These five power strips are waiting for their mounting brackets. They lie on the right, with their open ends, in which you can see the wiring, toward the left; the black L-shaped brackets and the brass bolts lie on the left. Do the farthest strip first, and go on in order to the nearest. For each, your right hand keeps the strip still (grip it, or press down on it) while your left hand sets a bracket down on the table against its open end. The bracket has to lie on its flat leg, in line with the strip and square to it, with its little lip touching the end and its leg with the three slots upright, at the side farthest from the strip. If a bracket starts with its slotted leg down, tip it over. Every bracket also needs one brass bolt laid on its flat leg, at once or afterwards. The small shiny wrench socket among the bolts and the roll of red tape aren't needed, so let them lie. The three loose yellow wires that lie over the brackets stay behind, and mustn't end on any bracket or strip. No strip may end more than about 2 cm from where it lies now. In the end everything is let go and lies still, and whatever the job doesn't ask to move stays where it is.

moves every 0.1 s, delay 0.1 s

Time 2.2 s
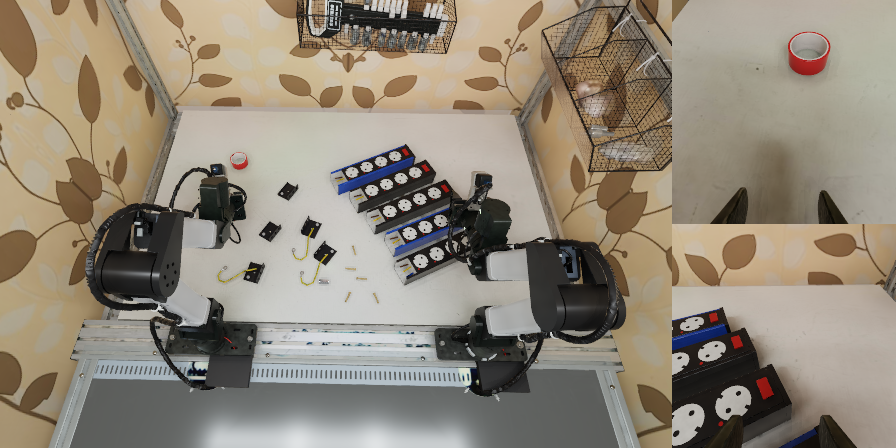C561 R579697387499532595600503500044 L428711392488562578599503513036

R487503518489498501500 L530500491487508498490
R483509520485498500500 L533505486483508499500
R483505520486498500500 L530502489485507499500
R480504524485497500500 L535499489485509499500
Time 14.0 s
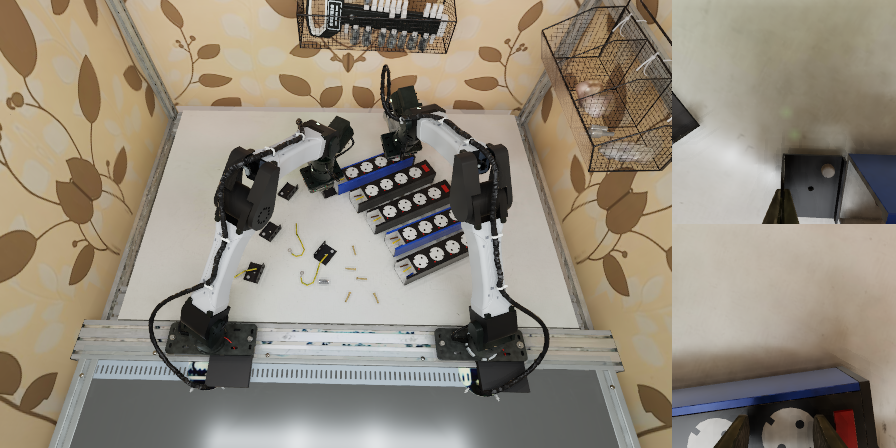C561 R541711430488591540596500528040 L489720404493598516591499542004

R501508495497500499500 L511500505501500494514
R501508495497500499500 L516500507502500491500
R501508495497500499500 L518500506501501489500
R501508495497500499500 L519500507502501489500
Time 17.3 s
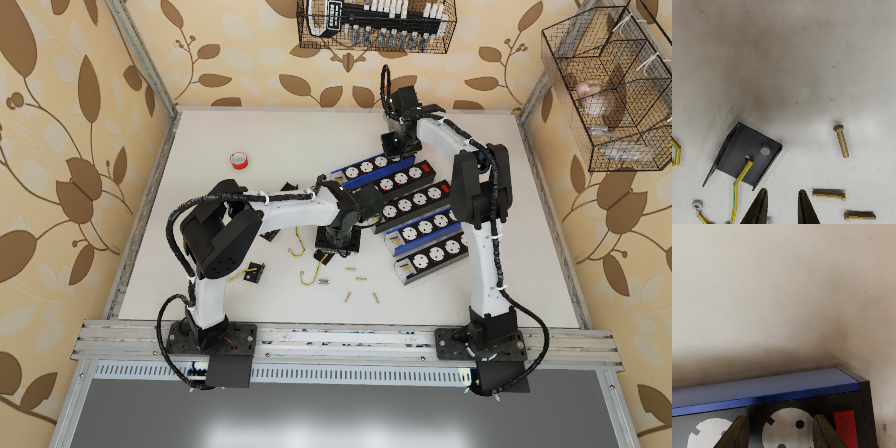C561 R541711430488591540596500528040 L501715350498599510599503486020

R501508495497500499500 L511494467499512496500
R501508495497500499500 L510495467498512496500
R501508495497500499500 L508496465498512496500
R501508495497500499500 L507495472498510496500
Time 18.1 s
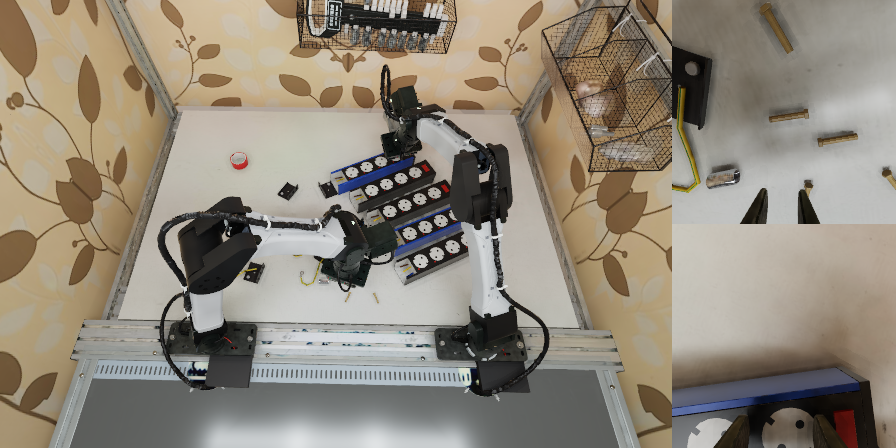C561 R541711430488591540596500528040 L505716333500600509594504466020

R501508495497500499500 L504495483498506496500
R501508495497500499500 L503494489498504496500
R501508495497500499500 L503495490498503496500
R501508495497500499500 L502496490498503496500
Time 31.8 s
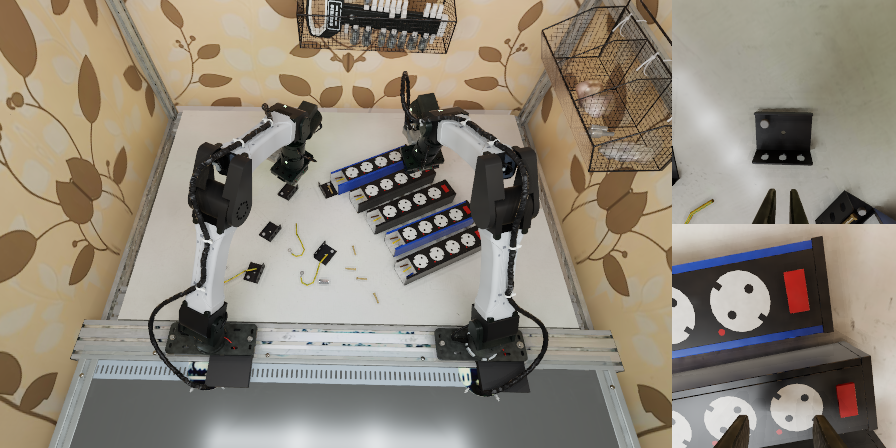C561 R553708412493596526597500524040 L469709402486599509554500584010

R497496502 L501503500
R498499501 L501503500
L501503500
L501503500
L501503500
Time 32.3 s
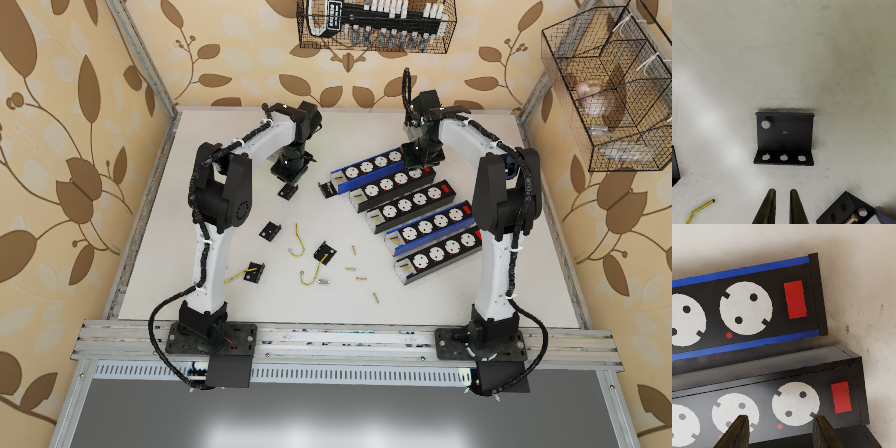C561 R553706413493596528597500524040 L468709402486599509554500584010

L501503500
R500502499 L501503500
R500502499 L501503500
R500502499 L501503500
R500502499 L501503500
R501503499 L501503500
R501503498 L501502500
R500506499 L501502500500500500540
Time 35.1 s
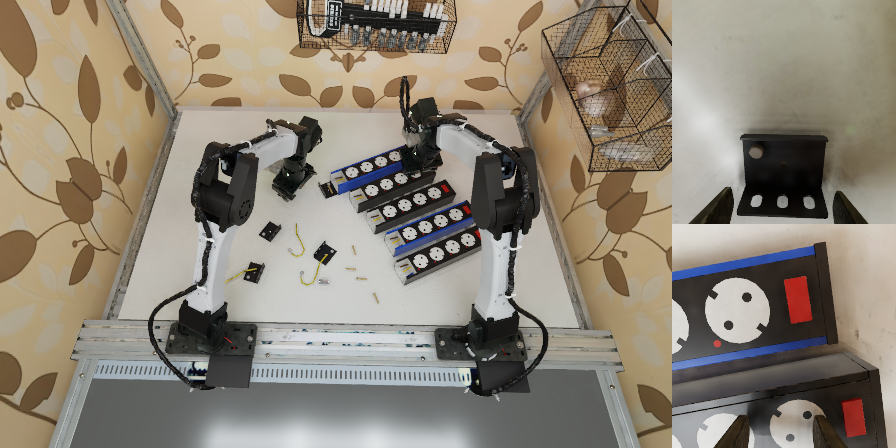C561 R553712413493596528597500524040 L468721402486599510554499584063

R500506499
R500506499
R500506499
R500505498
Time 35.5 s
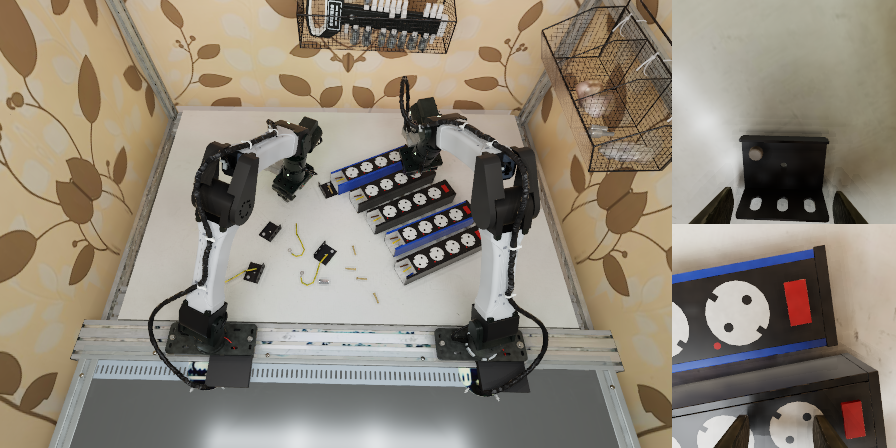C561 R553711414493595529597500524040 L468721402486599509554499584063

R500506498
R500505498
R500505498
R500505498
R500505498
R500505498 L500500500499500500476
R500505498 L500500500499500500476
R500505498 L500500500500500500488
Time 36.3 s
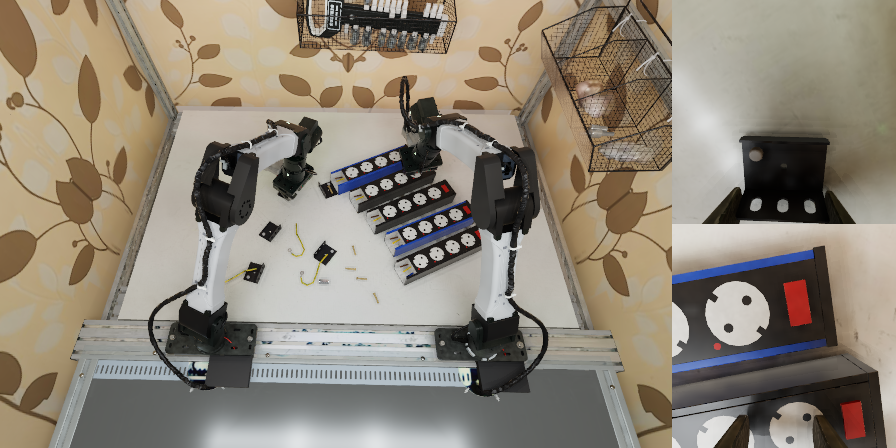C561 R553711414493595529597500524040 L468721402486599509554499584051

R500505498 L500499500500500500490
R500505498 L500499500500500500490
R500505498 L500499500500500500490
R500505498 L500493500
R500505498 L500486500
R500505498 L502476499500503500490
R500505498 L504468499500506500490
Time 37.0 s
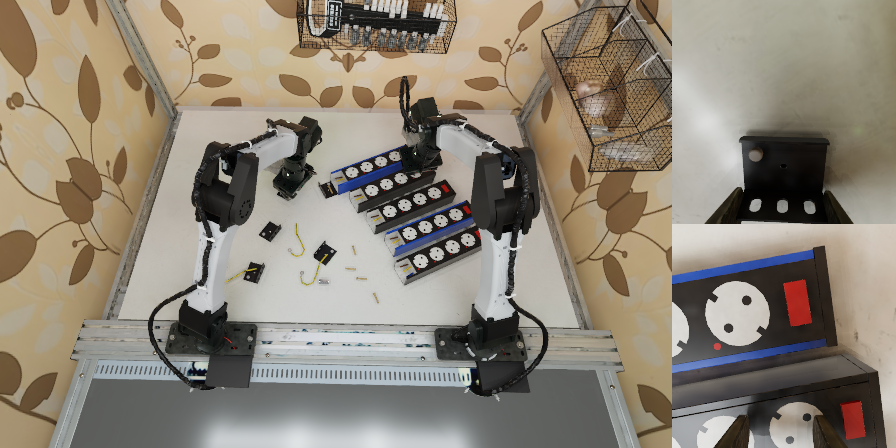C561 R553711414493595529597500524040 L468720402486599509554500584050

R500505498 L508471497501513500490
R500505498 L511474495501519500490
R500505498 L515479493502524499490
R500505498 L518479492503528499490
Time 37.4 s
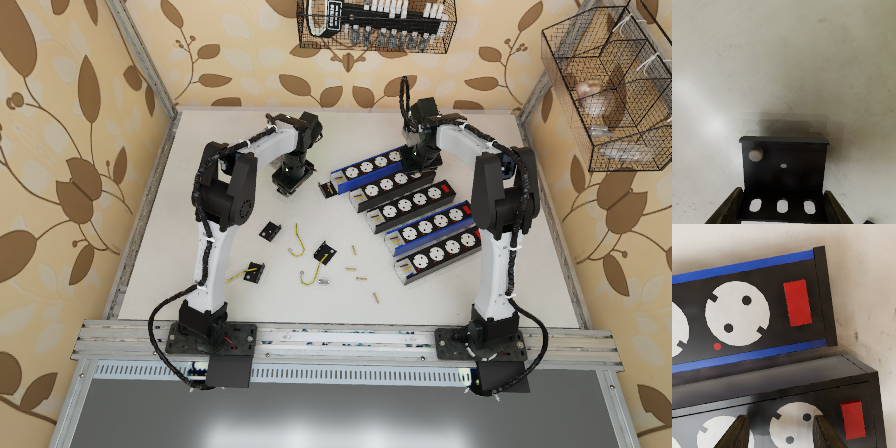C561 R553711414493595529597500524040 L468717402485599508561503579050

R500505498 L520479493504530498490
R500505498 L522479496505530497490
R500505498 L523480498505530496490
R500505498 L523481498505531496490
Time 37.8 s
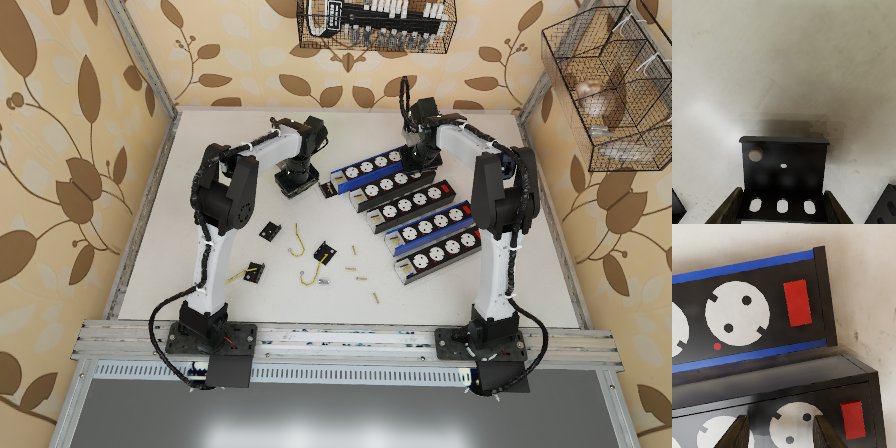C561 R553712414493595529597500524040 L472717398487599509580505560050

R500505498 L524481498505531496490
R500505498 L524480498505531495490
R500505498 L525480499505531495490
R500505498 L525480499505531495490
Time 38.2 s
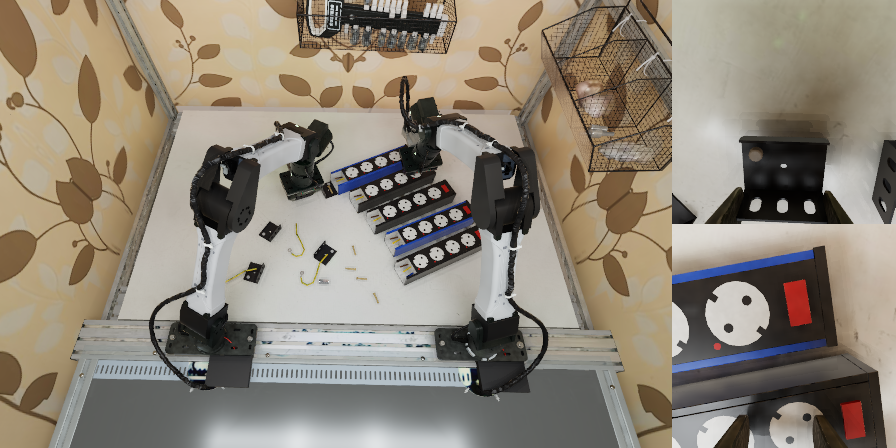C561 R553712414493595529597500524040 L475717396490599510593506536050

R500505498 L525480498506531495490
R500505498 L525480497506531495490
R500505498 L525479497506531495490
R500505498 L526479499506531495490
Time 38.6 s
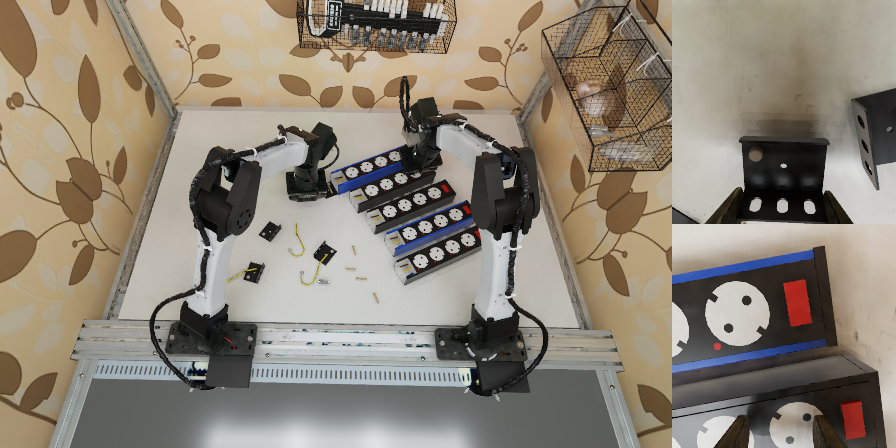C561 R553712414493595529597500524040 L479717394494599511599505509050

R500505498 L526479498506531495490
R500505498 L525480497505531494490
R500505498 L525479497505531494490
R500505498 L525479497506531494490
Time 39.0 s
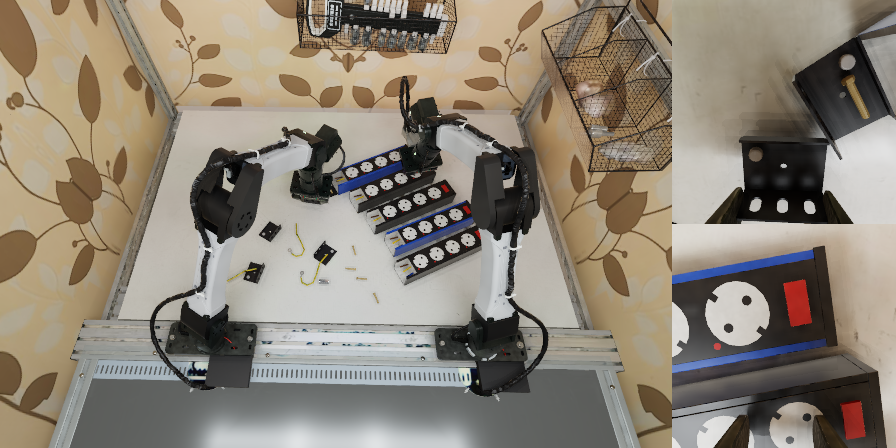C561 R553712414493595529597500524040 L483717392498599511598504482050

R500505498 L528479497506532493490
R500505498 L532479496506533492490
R500505498 L535479496505533492490
R500505498 L536479497506533491490
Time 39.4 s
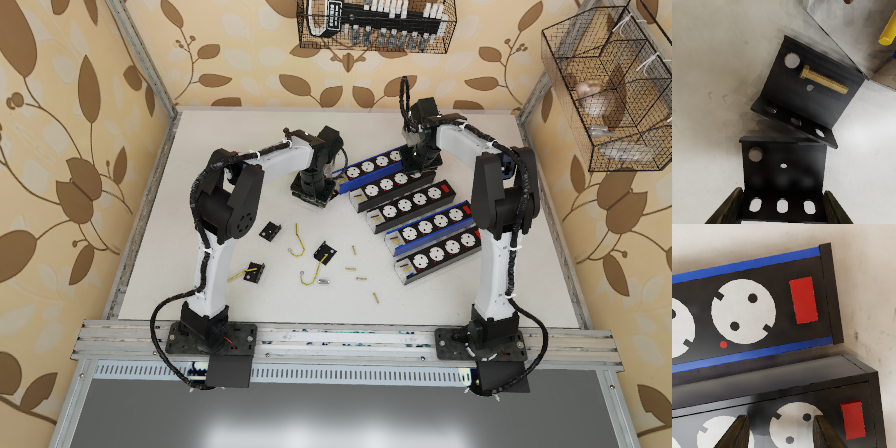C561 R553712414493595529597500524040 L485717390500600510590505457050

R500505498 L534479498506533491490
R500505498 L531479500506532492490
R500505498 L529479501506531493490
R500505498 L530480500506531493490
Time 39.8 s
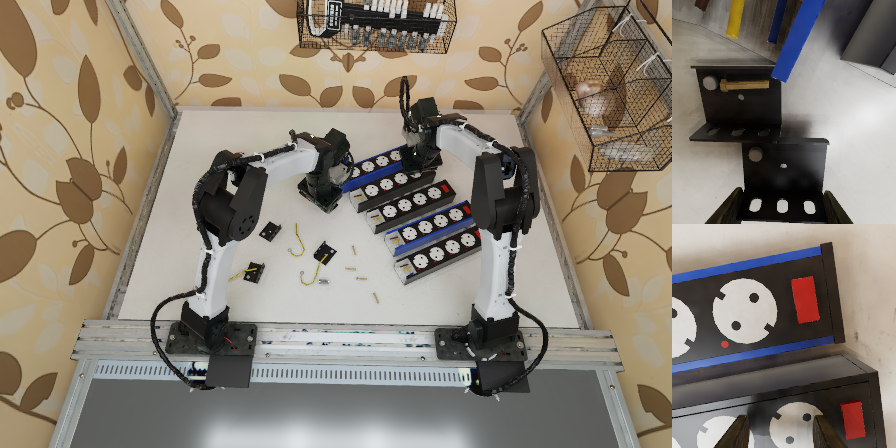C561 R553712414493595529597500524040 L490717387504600507574502433050

R500505498 L534483500505531492490
R500505498 L536487499505531491490
R500505498 L535496502505525490490
R500505498 L532504505505518491490
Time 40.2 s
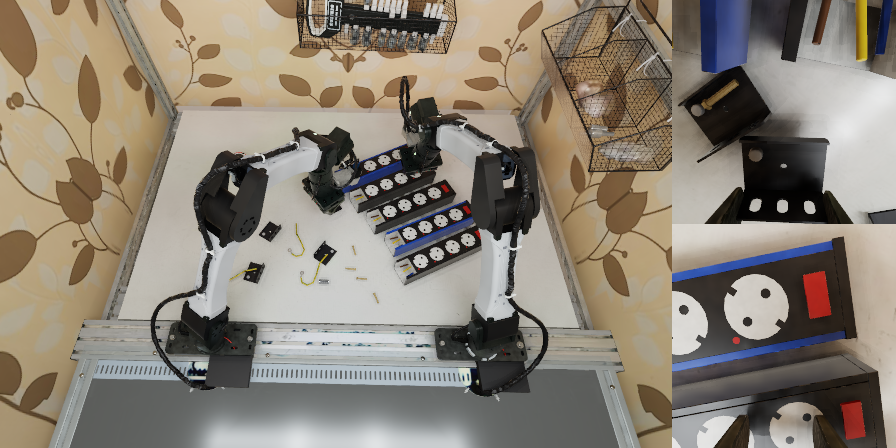C561 R553712414493595529597500524040 L493715385506600505555501417050

R500505498 L529508508505511491490
R500505498 L526507511506507492490
R500505498 L521503509505505493490
R500505498 L520501508504504494490
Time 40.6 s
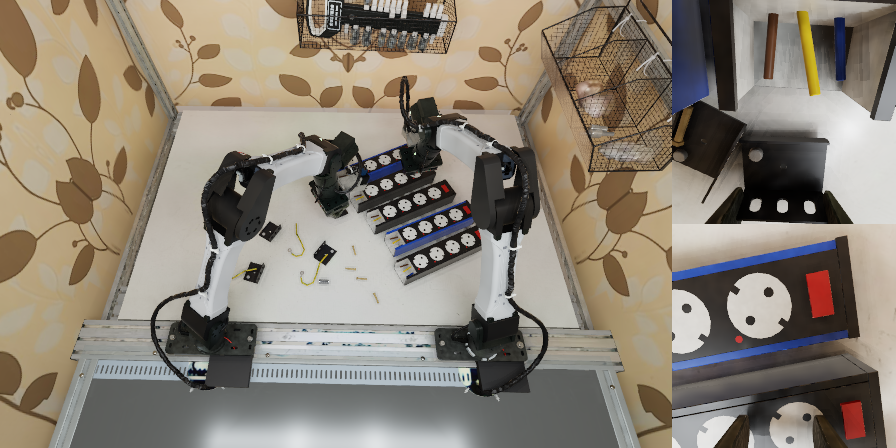C561 R553712414493595529597500524040 L497719386509599505547500412050

R500505498 L520500507504504494490
R500505498 L521500507504503494490
R500505498 L522499507504503494490
R500505498 L522500507504503494490
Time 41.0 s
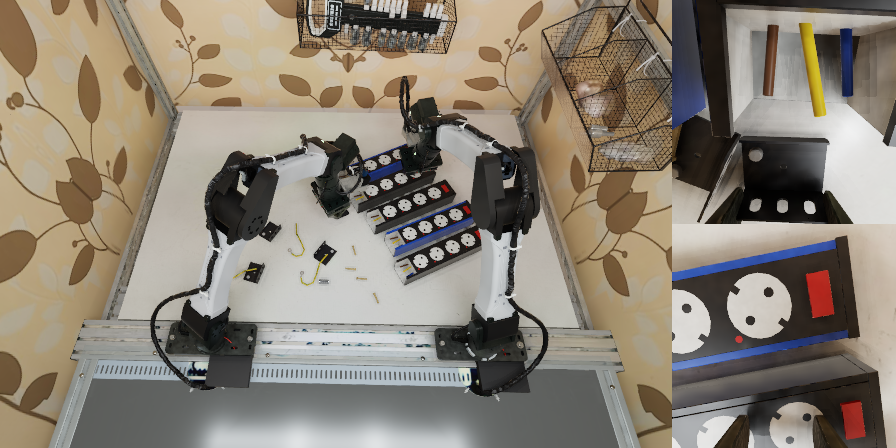C561 R553712414493595529597500524040 L498721386510599505546500411050

R500505498 L521500507504503494490
R500505498 L521500506504503494490
R500505498 L521500506504503494490
R500505498 L521500506504503494490
R500505498 L521500506504503494490
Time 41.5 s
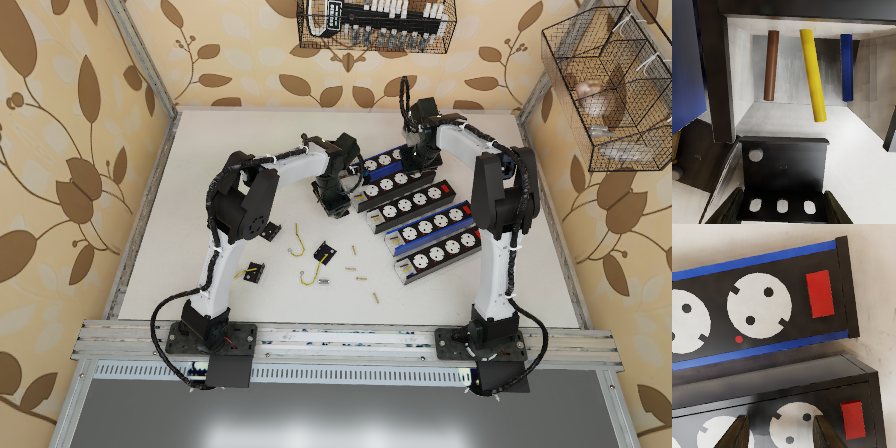C561 R553712414493595529597500524040 L498721387509599505546500411050

R500505498 L519500506504503494490
R500505498 L518500505503503494490
R500505498 L516500504503502495490
R500505498 L512499503502501496490
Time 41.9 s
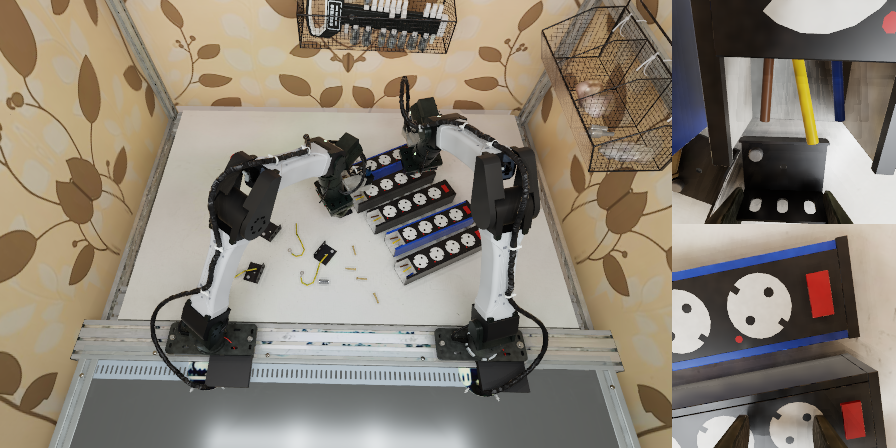C561 R553712414493595529597500524040 L501721387511599506545501411050

R500505498 L508499502501501497490
R500505498 L506499501
R500505498 L505499500
R500505498 L504498500
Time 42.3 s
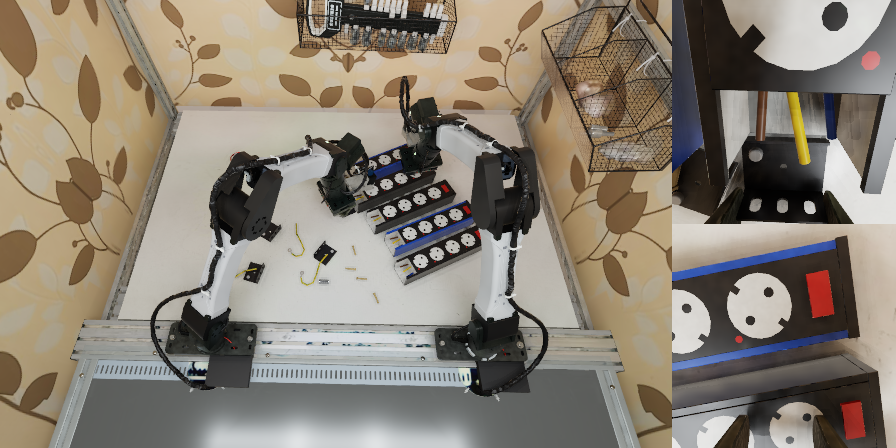C561 R553712414493595529597500524040 L503721388513599507544501410050

R500505498 L501498500
R500505498
R500505498
R500505498
R500505498
R500505498
R500505498
R500505498
R500505498
R500505498 L500499500500500499516
R500505498 L500498500500500499516
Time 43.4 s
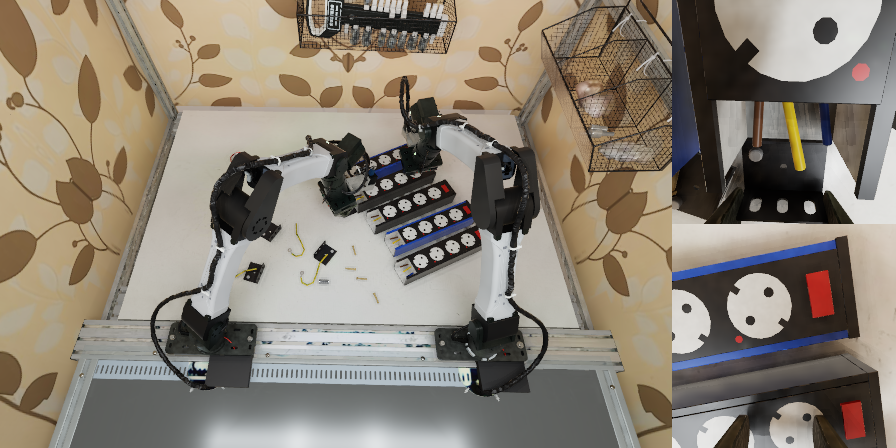C561 R553711414493595529597500524040 L503721388514599507544500410052

R500505498 L499499501501500500512
R500505498 L496499505
R500505498 L494500503
R500505498 L492500501
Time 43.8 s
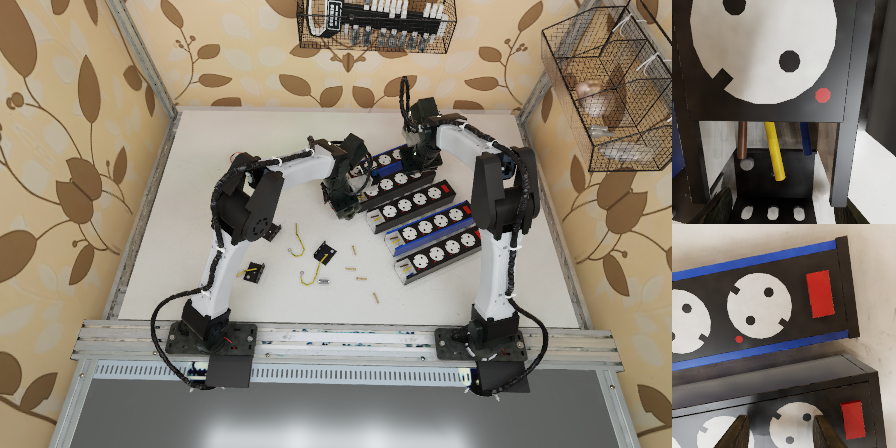C561 R553711414493595529597500524040 L506721387517598507542499409065

R500505498 L492500501
R500505498 L493500501
R500505498 L493491500
R500505498 L494482500
R500505498 L494470499
R500505498 L497458500
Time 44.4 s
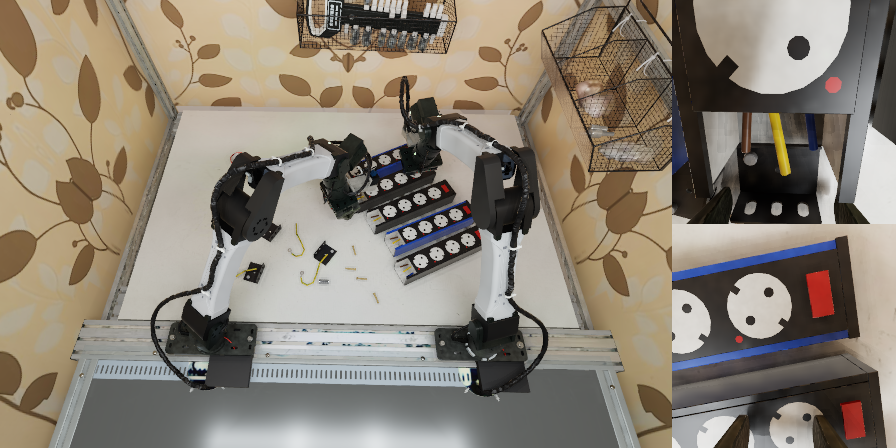C561 R553711414493595529597500524040 L504721387515599507543500410065

R500505498 L491463504500496500500
R500505498 L482471506500493500500
R500505498 L468482510499487500500
R500505498 L460489513498484501500
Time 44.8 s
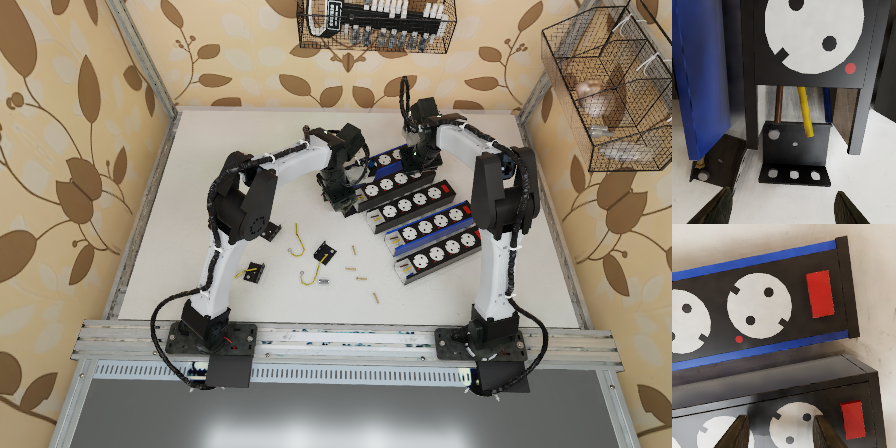C561 R553711414493595529597500524040 L501714390513599508546501411065

R500505498 L463491510498484501500
R500505498 L464492510498484501500
R500505498 L465491509498484501500
R500505498 L464491510499483501500
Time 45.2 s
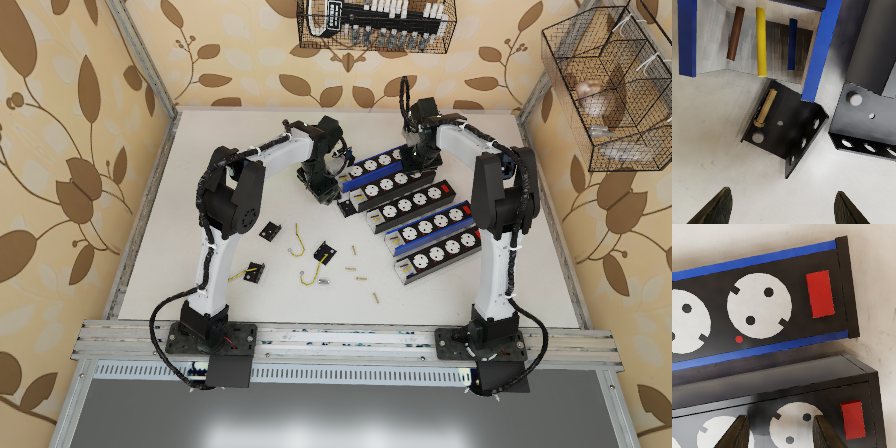C561 R553711414493595529597500524040 L488716396509599508560501420065

R500505498 L461491512499482501500
R500505498 L463492511498483500500
R500505498 L468491509499484500500
R500505498 L480491504499489500500
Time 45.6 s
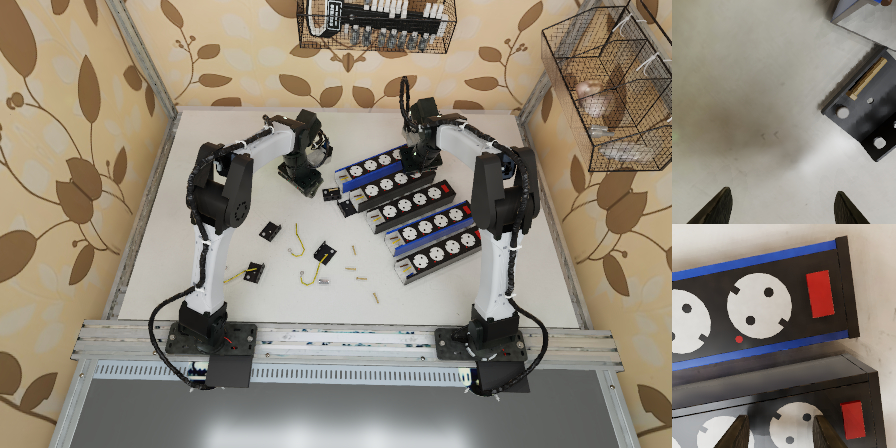C561 R553712414493595529597500524040 L476716401506599508574501432065

R500505498 L486492502499491500500
R500505498 L488493501498493500500
R500505498 L487493502498492500500
R500505498 L487494503498493500500
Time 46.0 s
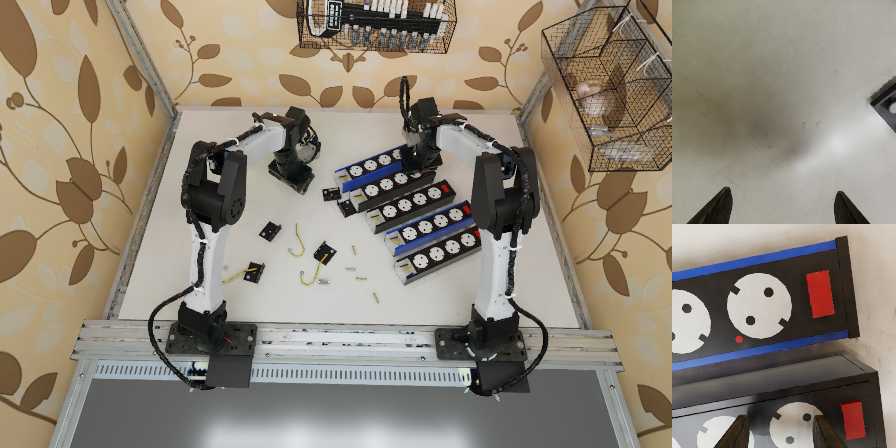C561 R553712414493595529597500524040 L470716403505600508579501439065

R500505498 L490494504499494499500
R500505498 L495496501499496499500
R500505498 L496498500498496499500
R500505498 L496499500498496500500
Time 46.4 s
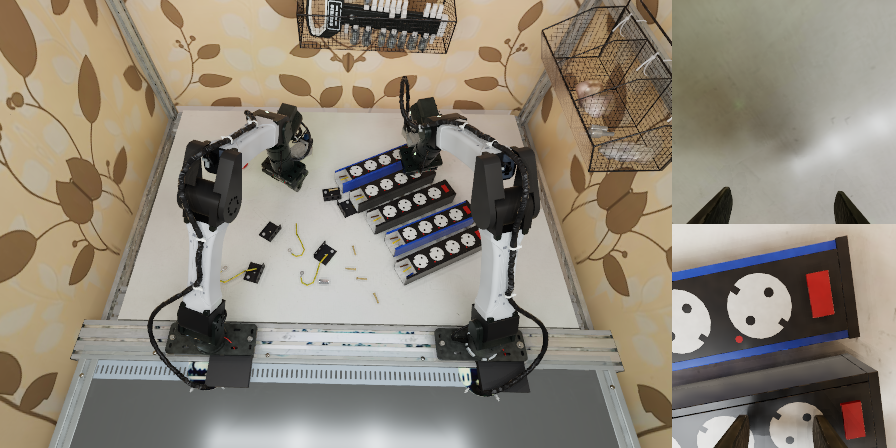C561 R553712414493595529597500524040 L466715405505600509582501443065

R500505498 L495500501498495500500
R500505498 L494501502498495500500
R500505498 L496502501498496500500
R500505498 L498502499498497500500
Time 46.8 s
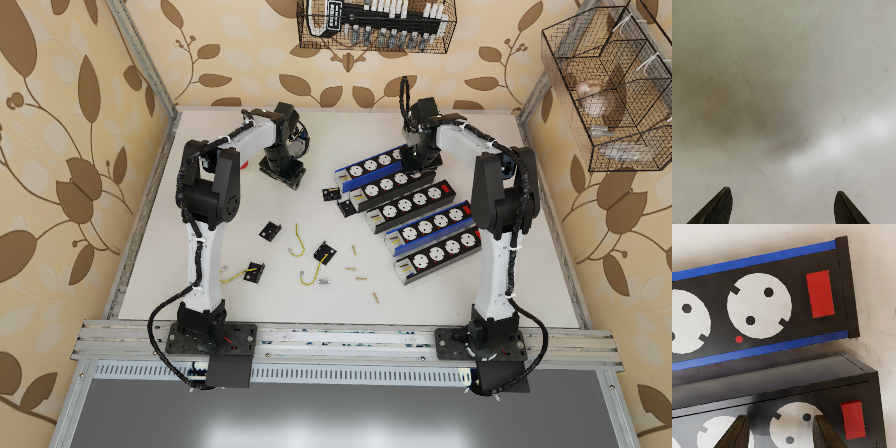C561 R553712414493595529597500524040 L464715406505599509584501446065

R500505498 L500503498497498500500
R500505498 L501503498
R500505498 L501503498
R500505498 L501502497
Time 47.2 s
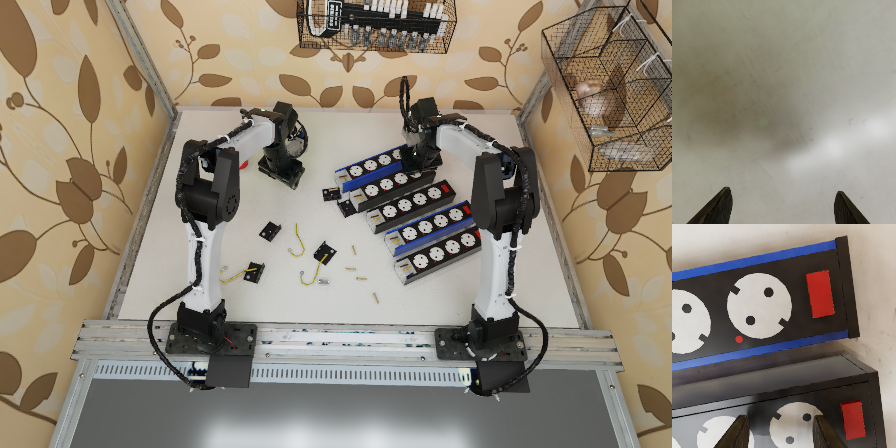C561 R553712414493595529597500524040 L464715406504600509585501447065

R500505498 L501502497
R500505498 L501501497
R500505498
R500505498
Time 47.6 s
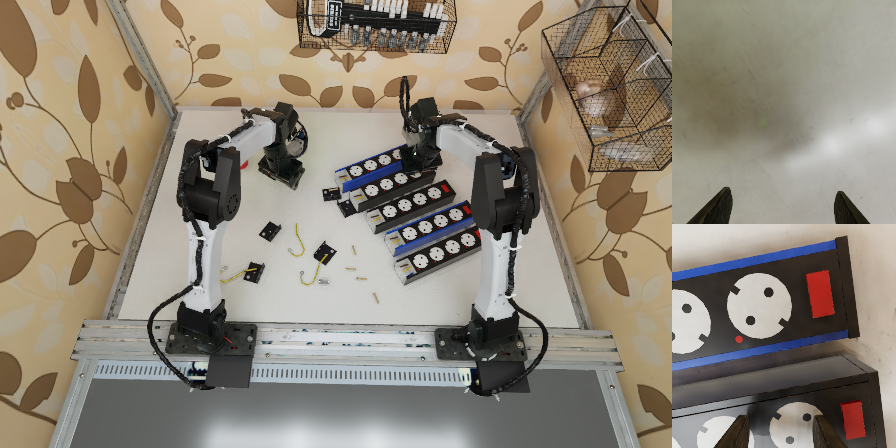C561 R553712414493595529597500524040 L464716406504600507585501448065

R500505498
R500505498
R500505498
R500505498
R500505498 L506498494501504500460
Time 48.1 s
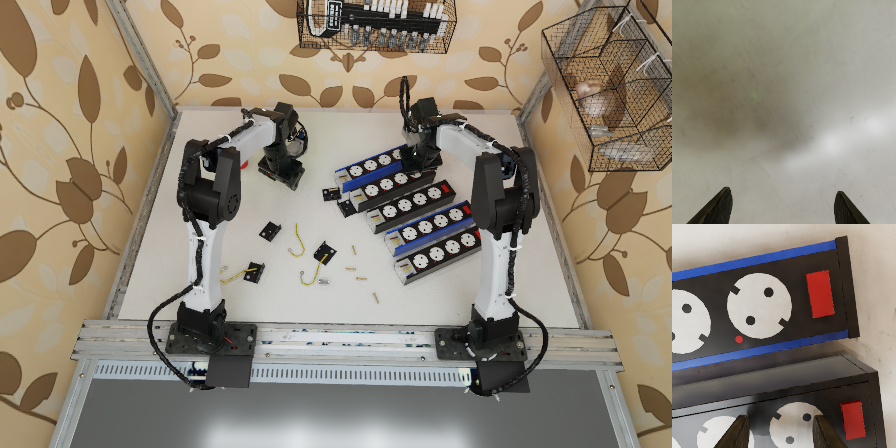C561 R553711414493595529597500524040 L464716406504600507586500448065

R500505498 L511496487501507500460
R500505498 L518496476500513500475
R500505498 L526492468501518499495
R500505498 L525485474504518498500
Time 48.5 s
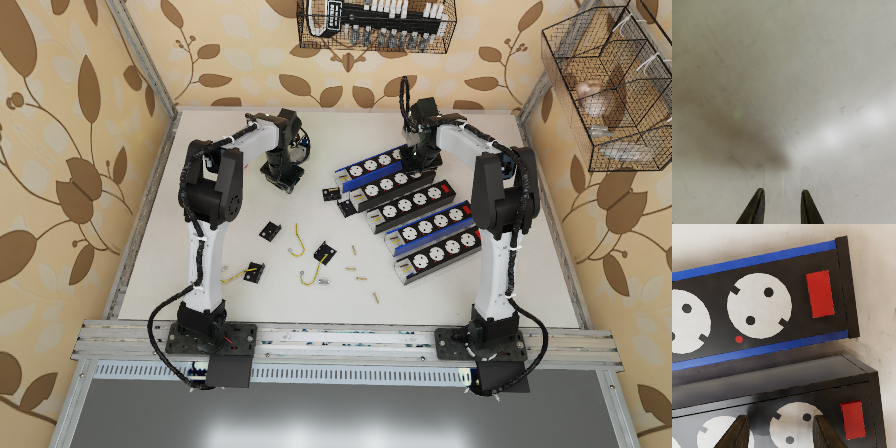C561 R553711414493595529597500524040 L466719400502600502583499444023

R500505498 L527481476506519497500
R500505498 L527482476506520497500
R500505498 L525486475505519497500
R500505498 L527488471504520497500
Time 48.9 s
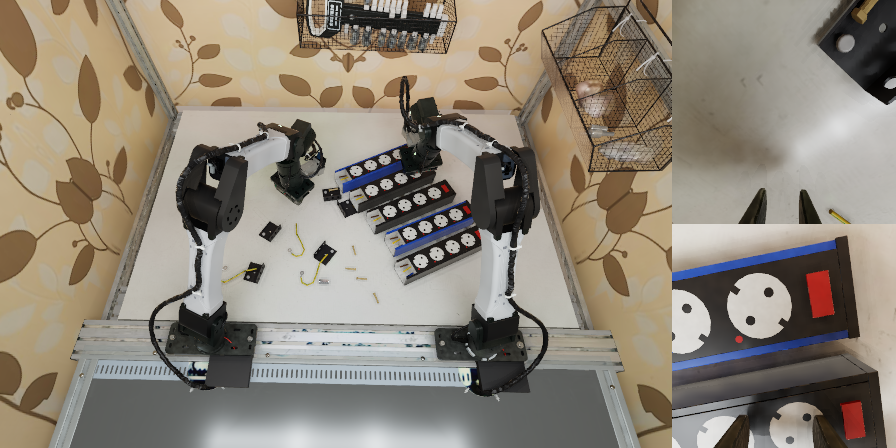C561 R553711414493595529597500524040 L473718391503600502572500430021

R500505498 L529489469504521497500
R500505498 L527488472504519497500
R500505498 L528488471504520496500
R500505498 L528488470504520496500
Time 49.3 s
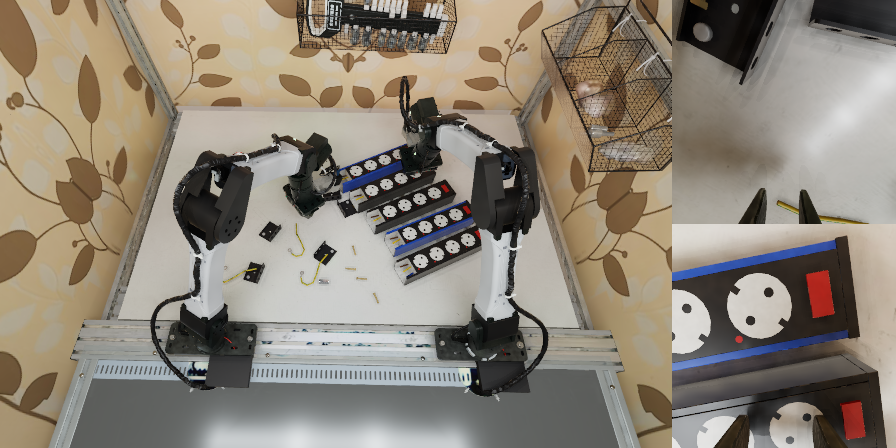C561 R553711414493595529597500524040 L481718381503600501557499418021

R500505498 L525489471503519496500
R500505498 L528489470503520496500
R500505498 L528489469503521496500
R500505498 L526490470503519496500
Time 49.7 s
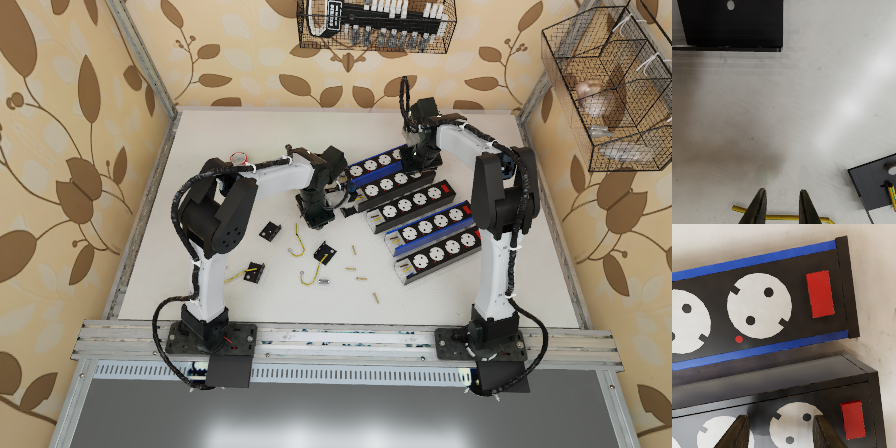C561 R553711414493595529597500524040 L488717371503600501541500409021

R500505498 L527490467502520495500
R500505498 L528490467502520495500
R500505498 L525490469502519495500
R500505498 L526490468501519495500
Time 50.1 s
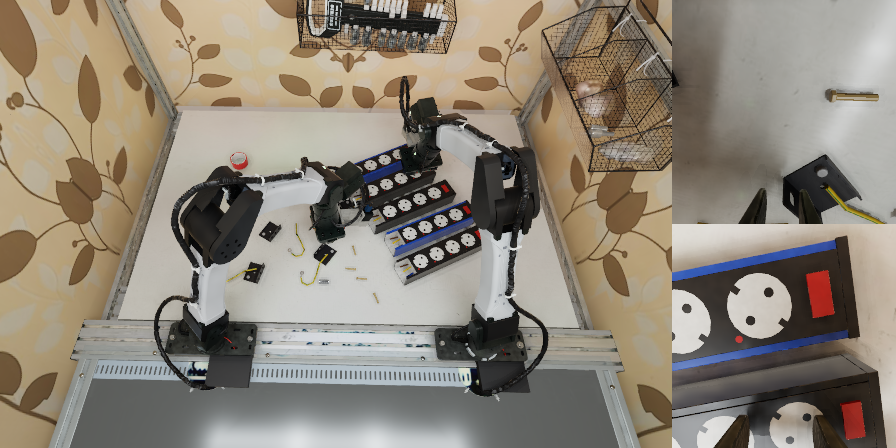C561 R553711414493595529597500524040 L496717361504600501523500403021

R500505498 L524490470501518495500
R500505498 L522491472501517496500
R500505498 L515491480501512496500
R500505498 L513491484501510496500
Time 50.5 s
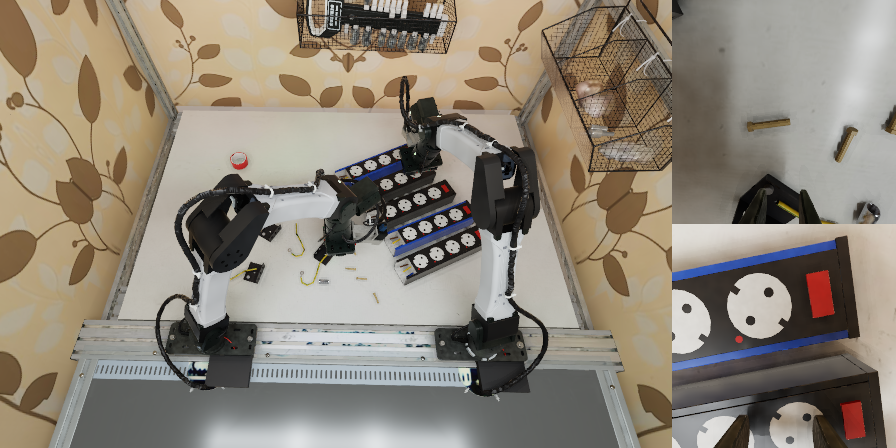C561 R553711414493595529597500524040 L503717352504600500507500400021

R500505498 L511491486501509496500
R500505498 L511491485501509496500
R500505498 L512492485501509496500
R500505498 L511492487500508496500
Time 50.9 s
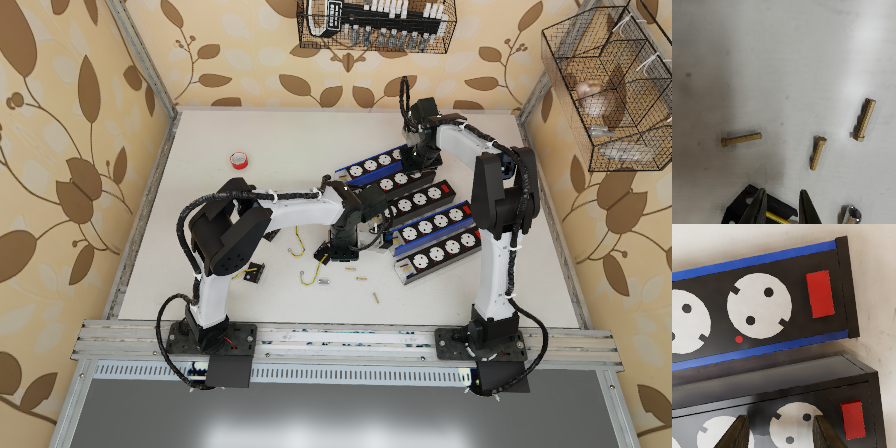C561 R553711414493595529597500524040 L505717348504600500500500400021

R500505498 L509493490500507496500
R500505498 L509494491500507496500
R500505498 L510495490500507496500
R500505498 L510495490500507496500
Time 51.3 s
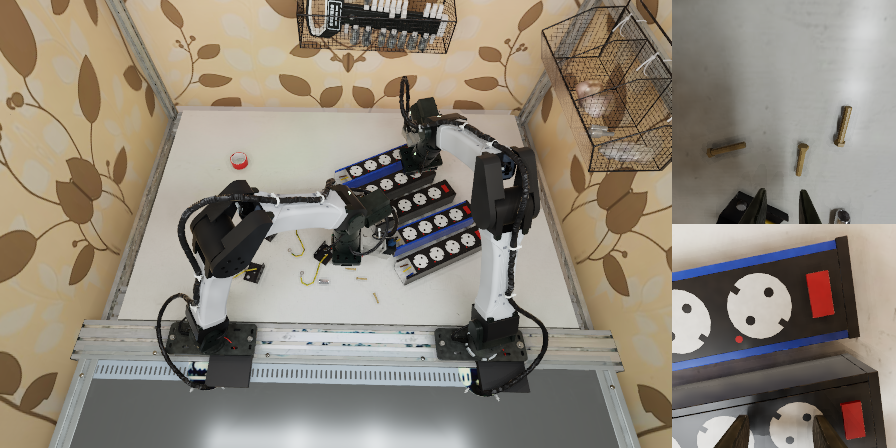C561 R553711414493595529597500524040 L507717346504600500495500400021

R500505498 L508495492500506496500
R500505498 L506495495500504496500
R500505498 L505495496500503496500
R500505498 L505495496500503496500
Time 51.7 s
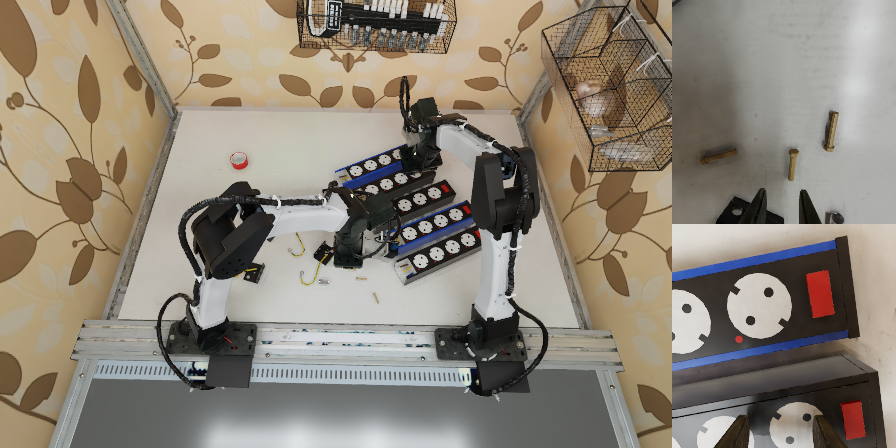C561 R553711414493595529597500524040 L508717345505600500493500400021

R500505498 L504495496500503496500
R500505498 L503496496500503497500
R500505498 L502495496500502497500
R500505498 L502495498
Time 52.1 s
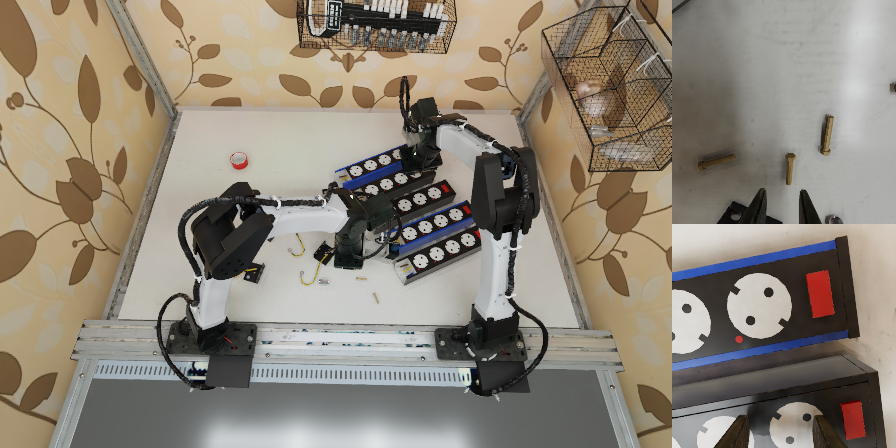C561 R553711414493595529597500524040 L509717344507600499491500400021

R500505498 L501496499
R500505498
R500505498
R500505498
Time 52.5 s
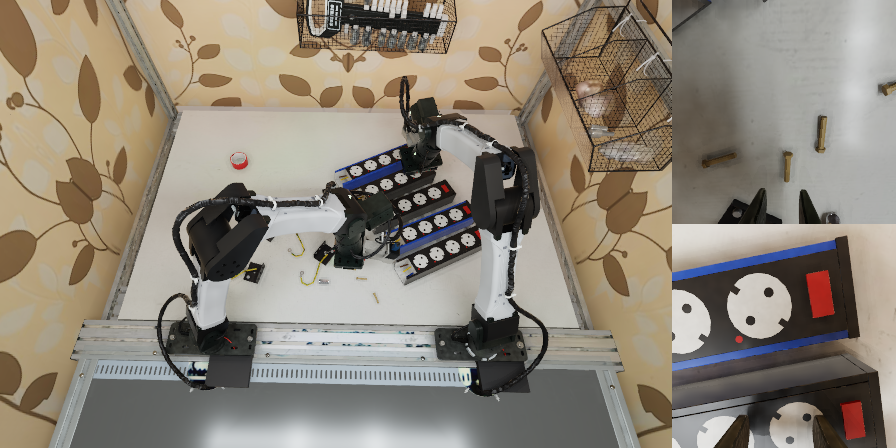C561 R553711414493595529597500524040 L509716344509600499490500401021

R500505498
R500505498
R500503498 L499498504500496500540
R500501498 L498496508500493499540
R500498498 L496495515500486498522
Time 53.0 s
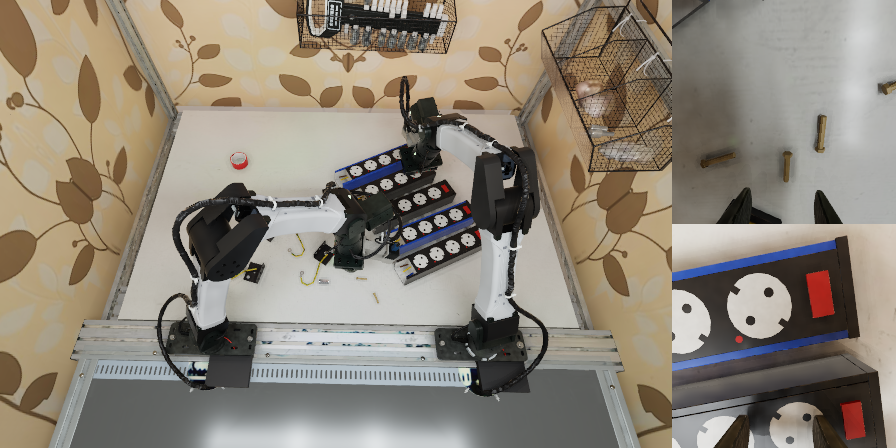C561 R553711414493595529597500524040 L509716343509600499490500400050

R500496498 L496494520500480497500
R500492498 L494493527500474496500
R500488498 L495493530501472495500
R500483498 L496492531501471495500
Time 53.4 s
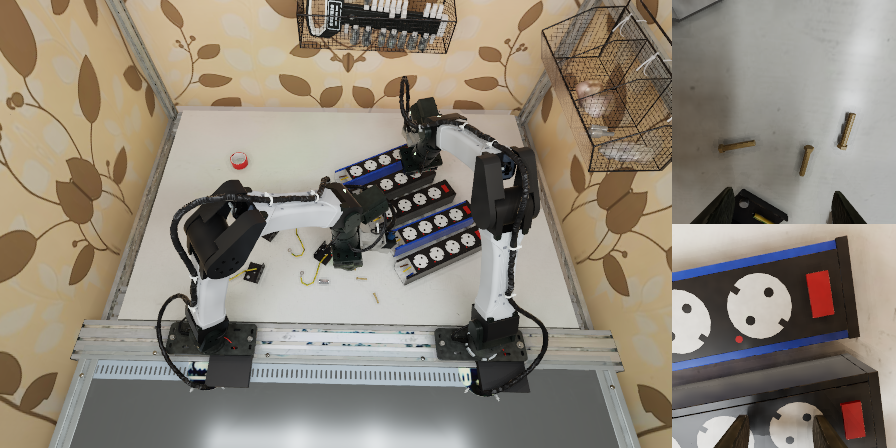C561 R553711414493595529597500524040 L507715348510599500506500400062

R500478498 L497491531502470494500
R500472498 L497491532502470494500
R500467500 L498490533503469494500
R499461503 L498490535504469494500
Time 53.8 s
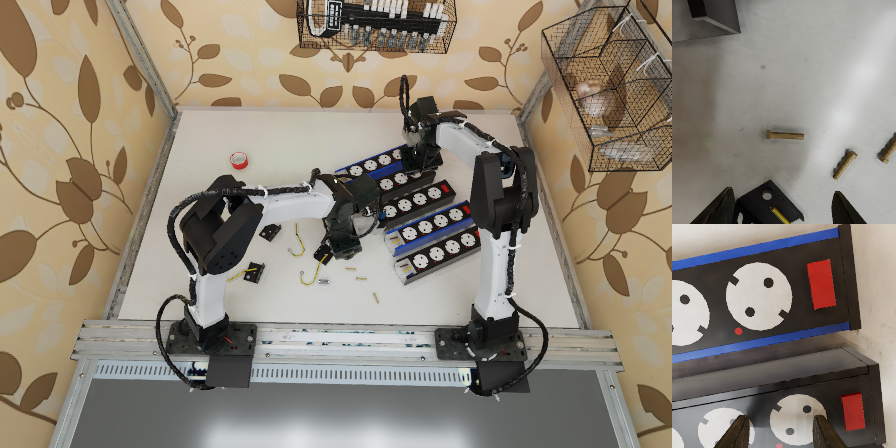C561 R553711413493596525597500524040 L505715355513599503532499405062

R498458504503499501500 L498489536505469494500
R495460508504499501500 L498489537506469495500
R492462512505499501500 L496490538506468496500
R487470517505499501500 L496490539506468496500
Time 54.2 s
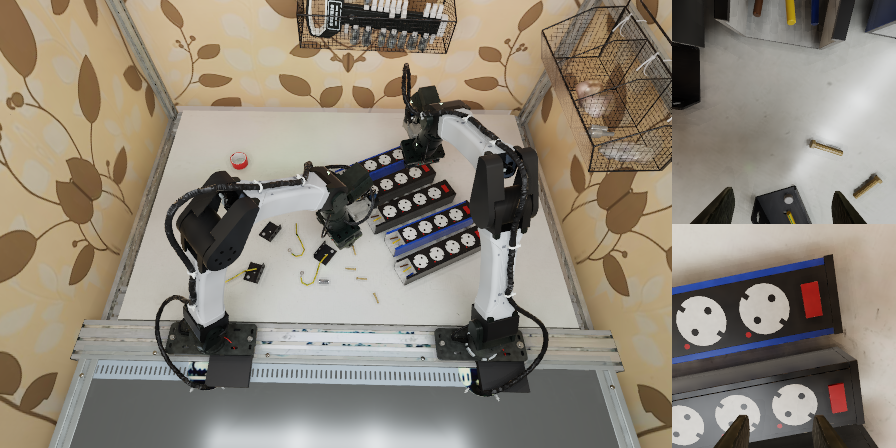C561 R553704415493596527597500524040 L504713362516598508557498418062

R485476519505499502500 L494492539506468497500
R485479520505499502500 L493494539506468497500
R486480520506499502500 L492497539506468498500
R487479520507499502500 L492500539505468499500
